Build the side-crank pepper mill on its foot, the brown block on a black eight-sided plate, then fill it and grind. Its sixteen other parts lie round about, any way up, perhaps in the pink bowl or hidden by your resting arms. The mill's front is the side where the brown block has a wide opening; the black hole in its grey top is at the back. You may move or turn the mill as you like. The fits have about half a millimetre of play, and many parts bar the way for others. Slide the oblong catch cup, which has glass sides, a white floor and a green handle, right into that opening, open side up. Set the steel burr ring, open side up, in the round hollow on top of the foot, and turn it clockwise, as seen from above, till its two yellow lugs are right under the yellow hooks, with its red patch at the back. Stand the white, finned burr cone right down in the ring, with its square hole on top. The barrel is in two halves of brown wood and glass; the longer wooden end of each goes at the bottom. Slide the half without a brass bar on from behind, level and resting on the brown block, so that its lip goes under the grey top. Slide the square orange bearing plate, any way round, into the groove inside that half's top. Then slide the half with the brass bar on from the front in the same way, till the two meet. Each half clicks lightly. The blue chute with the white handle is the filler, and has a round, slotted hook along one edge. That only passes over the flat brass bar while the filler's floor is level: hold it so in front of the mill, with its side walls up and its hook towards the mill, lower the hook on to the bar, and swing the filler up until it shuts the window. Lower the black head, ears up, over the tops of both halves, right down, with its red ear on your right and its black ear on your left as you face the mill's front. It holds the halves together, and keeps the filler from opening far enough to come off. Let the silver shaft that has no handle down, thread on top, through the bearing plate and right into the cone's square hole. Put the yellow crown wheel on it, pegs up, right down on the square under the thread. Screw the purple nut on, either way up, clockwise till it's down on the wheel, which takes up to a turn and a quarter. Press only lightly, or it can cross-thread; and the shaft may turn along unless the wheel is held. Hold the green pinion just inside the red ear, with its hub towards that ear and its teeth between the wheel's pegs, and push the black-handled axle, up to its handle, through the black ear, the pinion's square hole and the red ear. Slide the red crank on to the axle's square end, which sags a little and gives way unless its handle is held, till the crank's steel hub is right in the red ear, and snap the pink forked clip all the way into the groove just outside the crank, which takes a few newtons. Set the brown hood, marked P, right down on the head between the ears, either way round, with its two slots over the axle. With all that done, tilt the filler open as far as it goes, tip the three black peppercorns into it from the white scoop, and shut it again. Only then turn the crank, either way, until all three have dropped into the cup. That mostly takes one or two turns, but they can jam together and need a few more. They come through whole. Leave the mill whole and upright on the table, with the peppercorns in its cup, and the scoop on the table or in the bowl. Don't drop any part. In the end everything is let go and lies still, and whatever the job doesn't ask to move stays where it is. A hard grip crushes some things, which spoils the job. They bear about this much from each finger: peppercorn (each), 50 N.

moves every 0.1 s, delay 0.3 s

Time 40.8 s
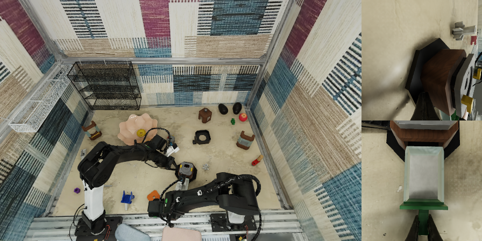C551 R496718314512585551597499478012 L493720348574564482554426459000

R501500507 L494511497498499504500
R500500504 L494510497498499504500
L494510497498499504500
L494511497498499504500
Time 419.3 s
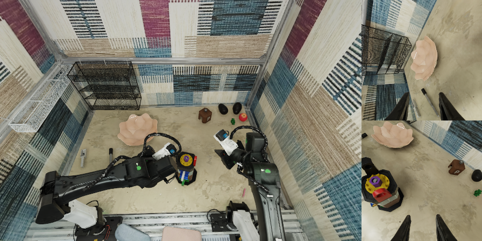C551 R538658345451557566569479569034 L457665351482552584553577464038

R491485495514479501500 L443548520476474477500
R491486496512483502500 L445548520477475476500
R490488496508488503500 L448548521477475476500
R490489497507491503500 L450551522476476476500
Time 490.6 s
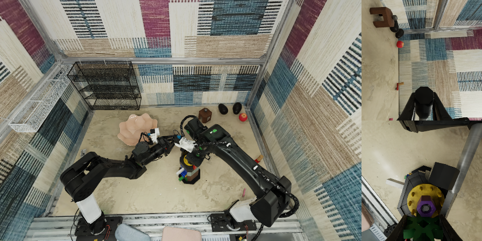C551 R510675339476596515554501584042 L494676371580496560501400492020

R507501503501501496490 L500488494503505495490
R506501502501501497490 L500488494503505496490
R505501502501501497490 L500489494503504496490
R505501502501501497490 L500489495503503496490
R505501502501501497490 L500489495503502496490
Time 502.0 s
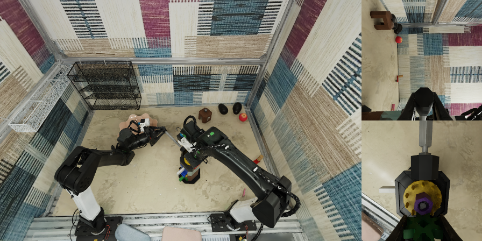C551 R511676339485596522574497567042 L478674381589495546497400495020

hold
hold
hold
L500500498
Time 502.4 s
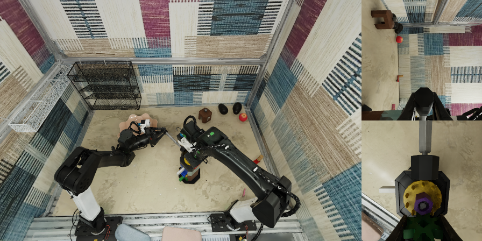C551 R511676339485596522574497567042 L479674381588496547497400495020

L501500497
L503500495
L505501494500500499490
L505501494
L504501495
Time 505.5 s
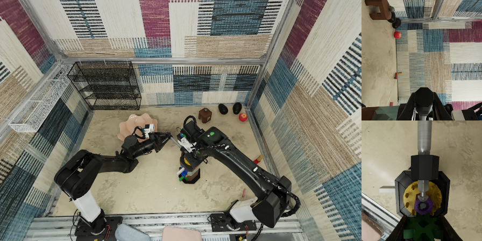C551 R511676339485596522574497567042 L485674373588494547496400495020

L506502494
L505502495
L503502497
L502501498
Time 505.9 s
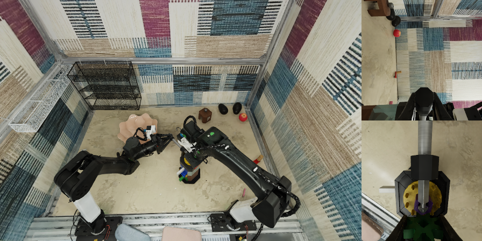C551 R511676339485596522574497567042 L488674371588494547496400494020

hold
hold
hold
hold
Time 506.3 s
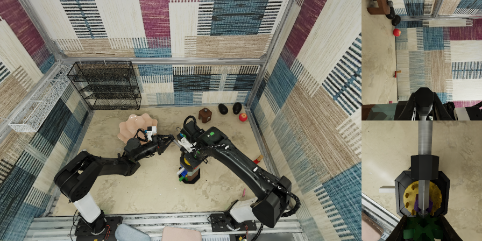C551 R511676339485596522574497567042 L489674369588494547497400494020

L501501499
L502501498
L503501496
L504500496500500499490
L504500495
L504500495
L503499495
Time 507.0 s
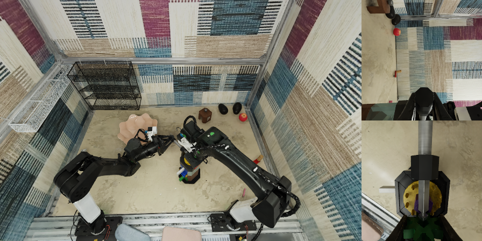C551 R511676339485596522574497567042 L489674369588495547497400495020

L502499496501500498490
L502499497
R499500502 L501499498
R499500502 L502499499
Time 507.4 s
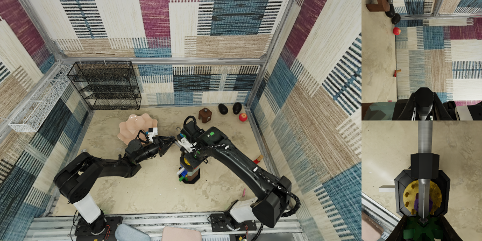C551 R512676339485597521574497567042 L490674367588494547497400495020

R498500502 L502499499
R498500502 L502499499
R498500501
hold
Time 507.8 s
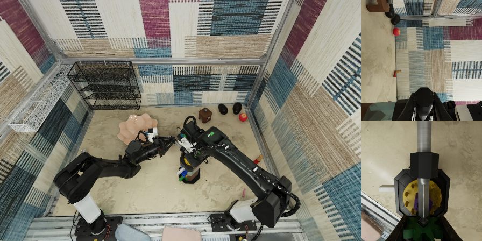C551 R512676339486597521574497567042 L490674367588494548496400494020

hold
hold
hold
hold
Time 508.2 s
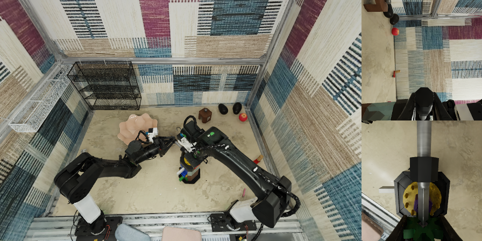C551 R511676340485596522575497567042 L491674367588493548495400493020

hold
hold
L501501499
L502501498
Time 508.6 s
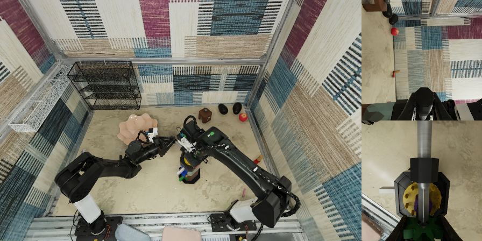C551 R511676340485596522575497567042 L491674367588492547495400493020

L503501496
L505500495501501500490
L505500495
L504500495
L502500497
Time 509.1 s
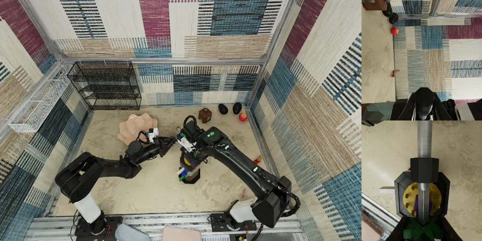C551 R511676340485596522574497567042 L492674366588492547495400494020

L501500498
hold
hold
L501500498
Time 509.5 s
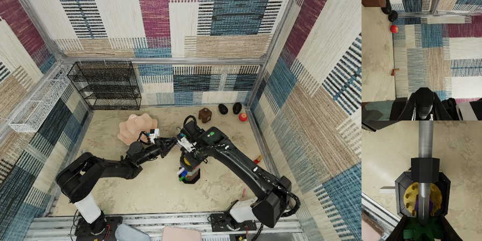C551 R511676340484596522574497567042 L492674365588492546494400493020

L502500497
L504500495
L504500494502499500490
L505500494
L504500494
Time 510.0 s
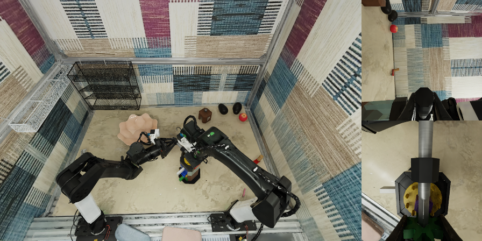C551 R511676340484596521574497567042 L493674365588492546494400493020

L504500495
L503500497
L501500498
hold
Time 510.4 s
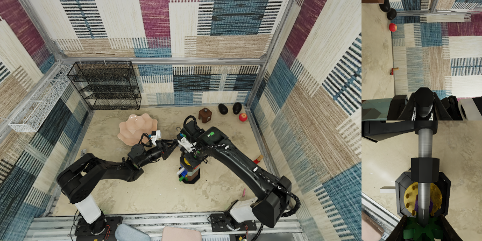C551 R511676339484596521574497567042 L495674362588491547494400493020

hold
hold
hold
R501500500500500500516
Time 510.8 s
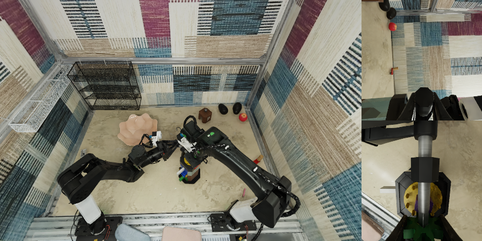C551 R511676339484596521574497567042 L495674362588491547494400493020

R501500500500500500516
R501496499500500500512 L500500500
R500491497 L501499500500500501490
R502483495 L503500497498500503490
R503475495 L506499493497500504490
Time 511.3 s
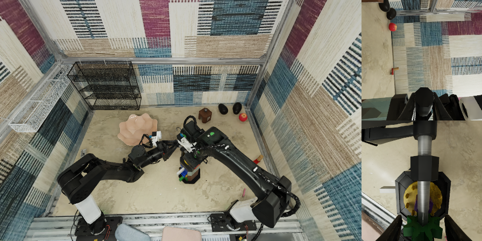C551 R511676339484596521574497567057 L495674362588491547494401492020

R503470495 L508499491496501504490
R504471494 L508500491496501503490
R504481494 L507500494497500502490
R503491495 L506500495
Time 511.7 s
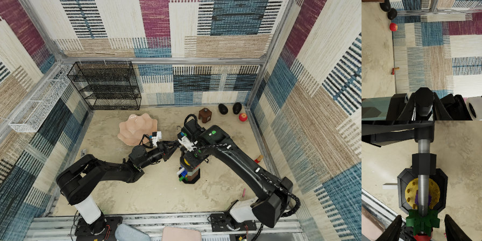C551 R512670339484596522574497567057 L496674360588493547496400493020

R501499496 L504499496
R500499498 L502499498
R498498500 L501499498
R498497500 L502499498
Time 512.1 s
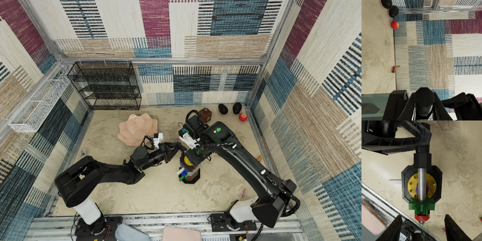C551 R513666337484596522574497567057 L498674358588494547497400493020

R498497501 L502499498
L502499499
L502499499
L502499499
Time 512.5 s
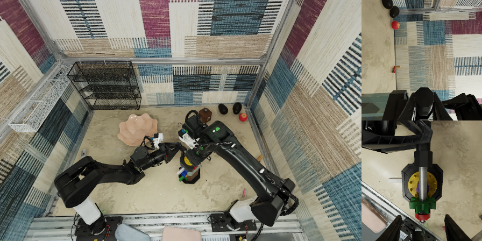C551 R513666337485597521574497567057 L498674358588495548498400494020

L502499499
L502499499
L502499499
L501499499
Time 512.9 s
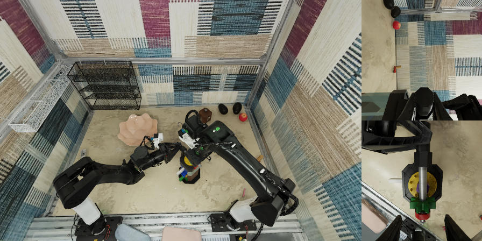C551 R513666337485597521575497567057 L498674358588496548498400495020

L501499499
hold
L500499499501500500490
hold
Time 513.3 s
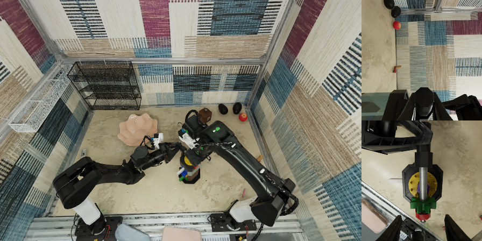C551 R513666337485596521575497567057 L498674358588496548499400495020

hold
L500499499501500500517
L499500499501500500517
L499500500501500500512
L496499505
L495500506501497500500
L495500506
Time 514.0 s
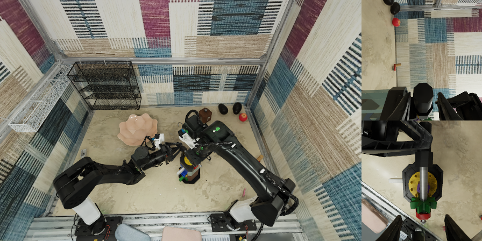C551 R513666337485596521575497567057 L499674357589496546499400495035

L494500505
L492500504
L487500500
L484502495
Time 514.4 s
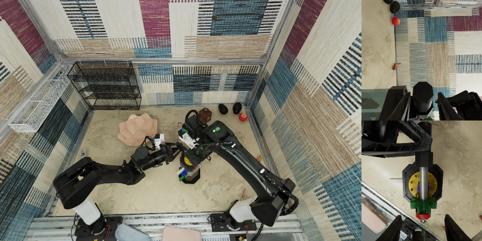C551 R513666337485597521575497567057 L499674356589496545499400495035

L479504490
L477506488
L480506489
L484505491
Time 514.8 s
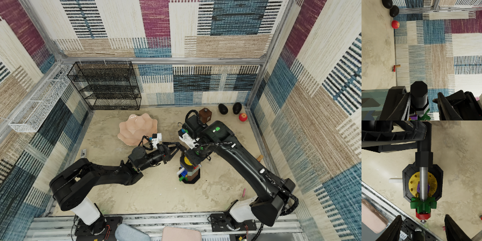C551 R513666337485597521575497567057 L496673357588495547498400494035

L492504493
L496505496
L498506497
L498507498
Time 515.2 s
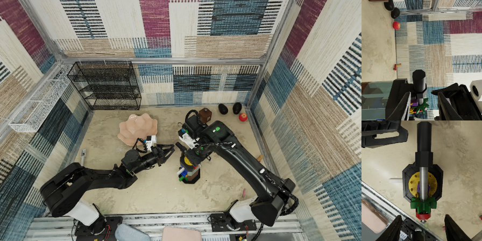C551 R513666337485597521575497567057 L489673354588495548498400493035

L498507498
L498507498
L499506499
L499504500
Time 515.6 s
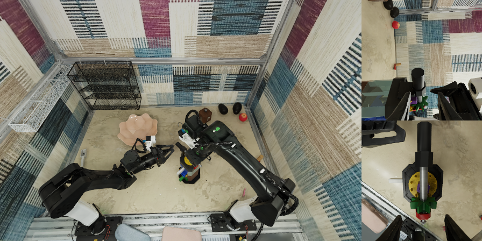C551 R513666337485597521575497567057 L489673353588495547498400493035

hold
L500502500
L500502500
hold
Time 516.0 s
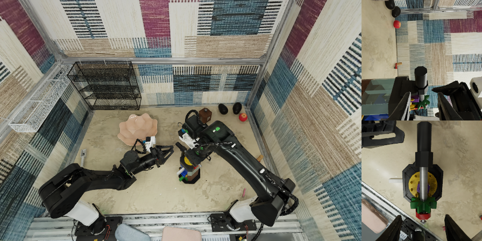C551 R513666337485597521575497567057 L489674353588495547498400493035

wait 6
R497503505497500500536 L498502497504500502500
R494505511495500499536 L496502494508501503500
R494516511494500499519 L490503488520502507500
R496525507495499499500 L485501483531503510500
R498526501496499500500 L480498478540505512500
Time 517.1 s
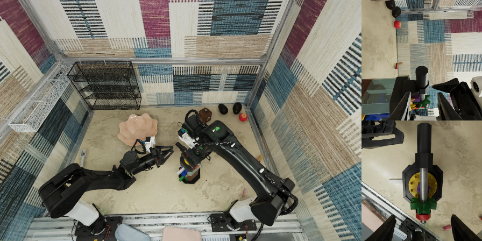C551 R512666338485597521575497566083 L488675353588496547499400493035

R498523500497499501500 L480494475546506513500
R497513501 L481489474547507512500
R498507500 L484487475547507511500
R499503498 L488488478541507509500
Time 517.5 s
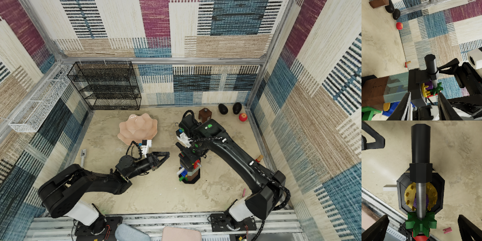C551 R511672341487598517575498566092 L482680349590496543510405471035

R501504497 L490490481535506508500
R502504496 L494491485526504506500
R502504496 L495492489520503504500
R502503496 L498493493514502502500
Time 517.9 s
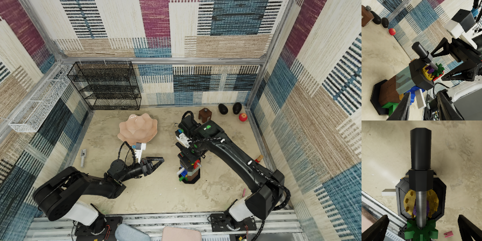C551 R510674342486597518575498566092 L477679343594492534516424437035

R501501497 L499495497509501501500
R501500498 L500496498506501501500
R501499499 L499497499504500501500
R501498499 L499497500
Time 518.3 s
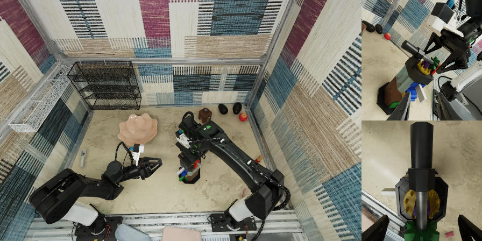C551 R510675341486598516575500566092 L475677340595490530516436425035

L499498500
L500500501
hold
hold
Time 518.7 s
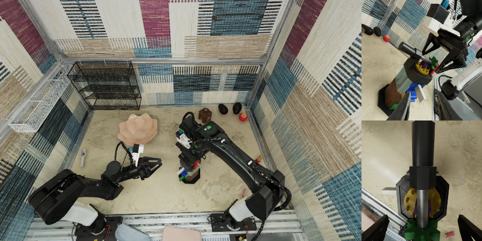C551 R510675341485598516575500567092 L475676340595488528516440422035

hold
hold
hold
hold
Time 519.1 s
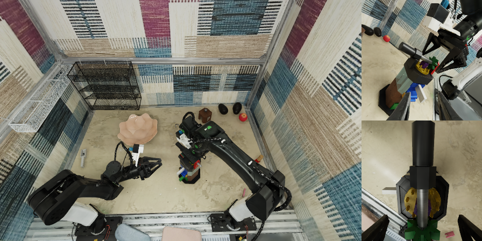C551 R510675341485598516575500567092 L475676340595489529517440422035

hold
R500502500
R500504501
R499508502
R498512503
R497512504
R496511505
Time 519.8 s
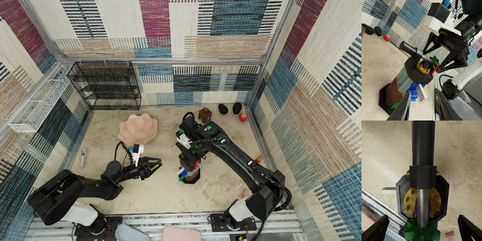C551 R510675341486598515575500567092 L475677340595490529517440422035

R496509506
R496509506
R495509505
R495510504501499501500
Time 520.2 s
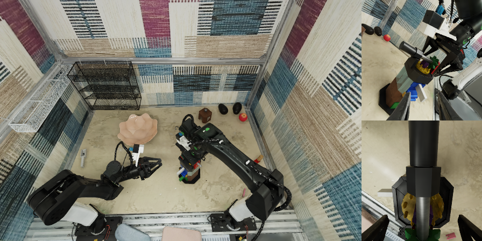C551 R510679341486598515575500567092 L475677340595490529517440422035

R495510503
R496510503
R496508503
R496506503
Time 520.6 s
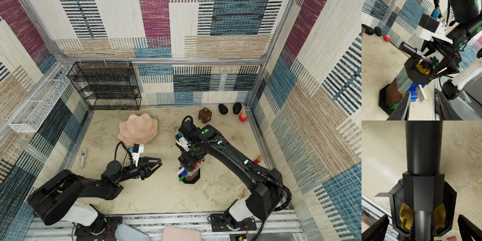C551 R510682342486598515575500567092 L475676340595489529517440422035

R497504503
R497503503
R498502502
R498502502
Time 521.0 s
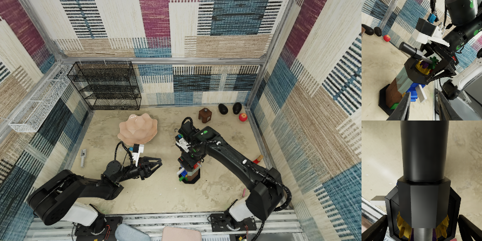C551 R509684342486598515575500567092 L475676340595489529517440422035

R498502501
R498502501
R499501501
hold
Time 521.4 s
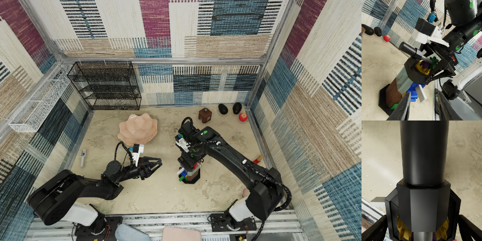C551 R509684342486598515575500567092 L475676340595489529517440422035

hold
hold
R499501500500500500486
R499501500500500500486
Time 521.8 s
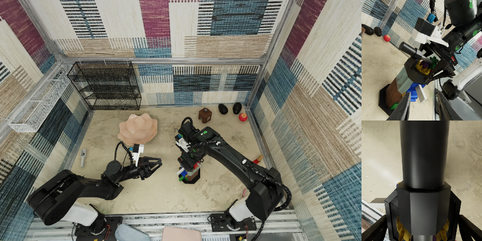C551 R509684342485598516575500567092 L475676340595489529517440422035

R500501500500500500492
R500501500500500499495
R500501500500500499495
R500501500500500500495
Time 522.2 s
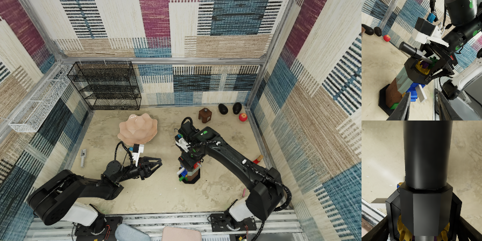C551 R509684342485598516574501567084 L475676340595489529517440422035

R500501500500500500505
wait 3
R501501501500498499500
R502501501500496499500
R502501501500491499500
R502501501500486499500
R501501500500482499500
R501501500500480499500
R500501499500478499500
